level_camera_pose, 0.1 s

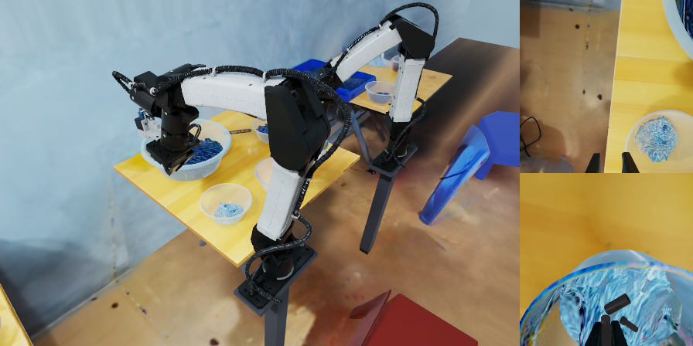R 159 630 931, -13 99 6, 48 1 88, 8. L -209 484 625, -25 95 19, 60 0 80, 16. Camera 676, 0 62 78, 100 0 0
R540658483487599506548501588008 L448621406475595519560500580016

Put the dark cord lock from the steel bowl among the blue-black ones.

R539648483485599506548502588000 L448621406475595519560500580015
